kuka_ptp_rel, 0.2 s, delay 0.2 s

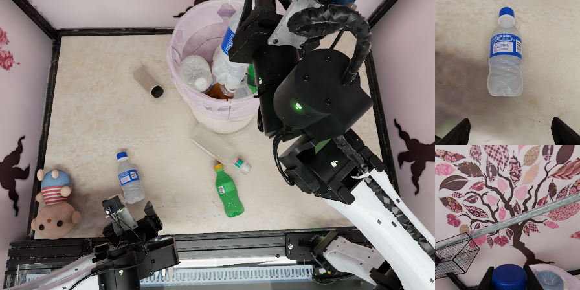R joints 43 92 101 -3 34 20, 421 -74 499, 99 10 9, 13 -91 -40, 30. L joints -78 59 35 -72 -39 -102, 126 219 91, 60 22 -77, 37 -93 2, 81. Camera 155 -2 759, 22 -1 -98, -4 -100 1

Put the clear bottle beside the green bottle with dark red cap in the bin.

R: PTP_REL {A1 -0.85, A2 0.59, A3 -1.14, A4 -0.88, A5 -0.46, A6 0.63}
R: GRIP(0.0)
L: PTP_REL {A1 0.00, A2 0.00, A3 0.02, A4 0.00, A5 0.00, A6 0.08}
L: GRIP(81.5)
